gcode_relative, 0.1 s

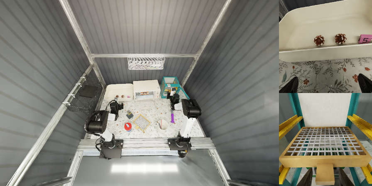R 521 -324 116, 98 -4 -17, -4 -100 0, 44. L 399 306 74, 90 11 -43, 6 -99 -11, 93. Camera -115 49 882, 63 0 -77, -1 -100 -1

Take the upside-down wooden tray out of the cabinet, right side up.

T1 G91 G1 X0.0 Y0.0 Z0.0 A0.0 B0.0 C0.0 S38.7
